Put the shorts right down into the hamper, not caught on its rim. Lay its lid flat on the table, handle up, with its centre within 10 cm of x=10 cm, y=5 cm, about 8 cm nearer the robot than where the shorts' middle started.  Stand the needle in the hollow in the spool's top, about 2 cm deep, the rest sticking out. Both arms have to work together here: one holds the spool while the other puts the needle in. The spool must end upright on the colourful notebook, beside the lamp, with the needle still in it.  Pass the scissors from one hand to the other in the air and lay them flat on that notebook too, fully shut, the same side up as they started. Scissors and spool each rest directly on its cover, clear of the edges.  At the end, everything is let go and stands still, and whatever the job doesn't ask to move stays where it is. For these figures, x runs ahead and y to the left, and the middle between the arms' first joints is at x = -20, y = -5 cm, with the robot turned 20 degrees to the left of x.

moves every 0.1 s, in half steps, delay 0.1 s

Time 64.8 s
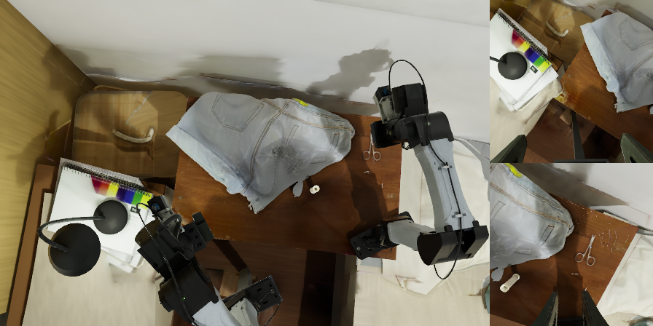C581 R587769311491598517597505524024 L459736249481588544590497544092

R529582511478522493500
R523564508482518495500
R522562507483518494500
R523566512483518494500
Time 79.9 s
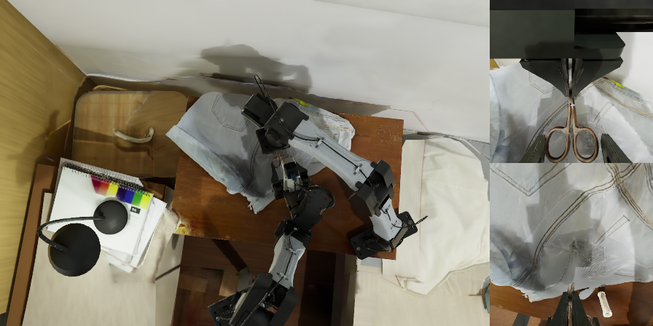C581 R518781306500600502595500532005 L523783294472535589595499530054

L503498499500500500492
L503498499501500498492
L503498499501500498495
L502498501500500500495
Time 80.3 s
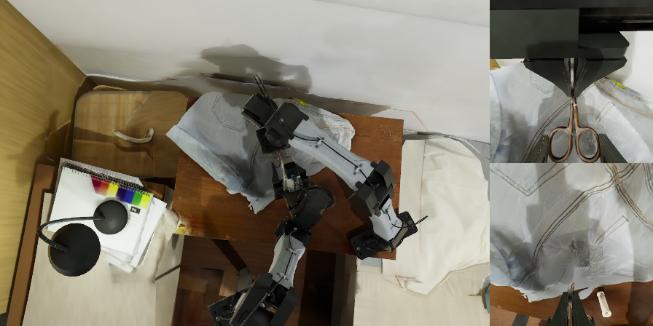C581 R519781306500600502595500532005 L523783294472535589595500531049

L502498501500500500506
hold
hold
hold
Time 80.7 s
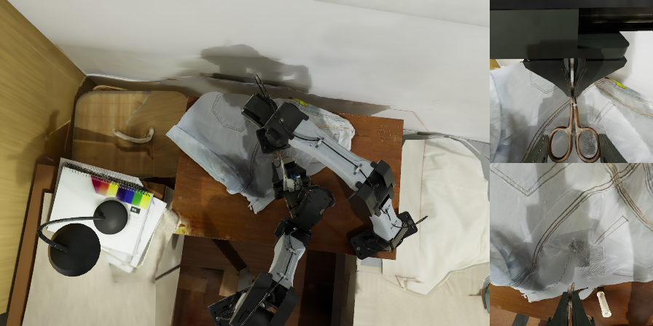C581 R519781306500600502595500532005 L523783294472536589595500531049

R498500499499502502516
R498500499499502502516
R500500500500502500509
L498504496
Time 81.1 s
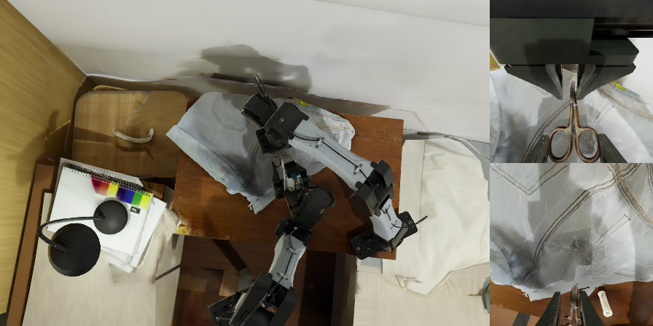C581 R518781306499600501595501532020 L523782294472535589595499531049

L498504496
L498504496
R509476501 L498504496
R517452499 L498504496
